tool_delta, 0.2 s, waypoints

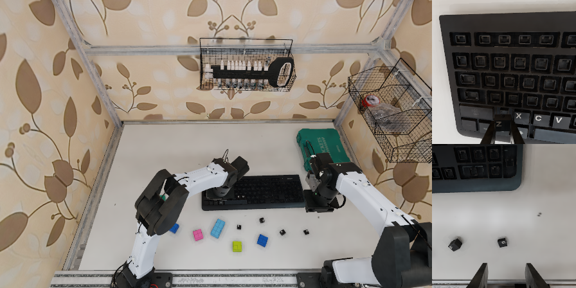R 336 801 343, 0 100 -1, 100 0 -1, 36. L -6 864 431, -16 97 20, 99 15 5, 14. Camera 905, -1 78 63, 100 1 0

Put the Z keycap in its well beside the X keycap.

R500500500500500500501 L499498503502500500486
